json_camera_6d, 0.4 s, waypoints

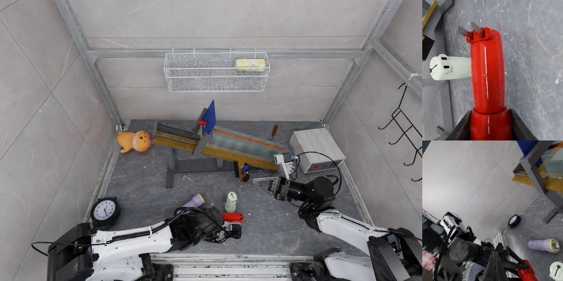R 146 132 702, -97 -23 2, 2 0 100, 0. L 21 287 791, 40 9 91, -5 100 -7, 43. Camera 896, 0 -63 -77
{"right": {"position": [0.146, 0.132, 0.702], "rotation": [0.227, -0.974, -0.007, 0.024, -0.001, 1.000], "gripper": 0.000}, "left": {"position": [0.021, 0.287, 0.791], "rotation": [0.915, 0.012, -0.404, -0.045, 0.996, -0.074], "gripper": 0.043}}

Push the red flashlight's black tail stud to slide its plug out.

{"right": {"position": [0.104, 0.115, 0.706], "rotation": [0.143, -0.976, 0.164, -0.073, 0.155, 0.985], "gripper": 0.000}, "left": {"position": [-0.016, 0.239, 0.743], "rotation": [0.928, 0.089, -0.361, -0.096, 0.995, 0.000], "gripper": 0.000}}
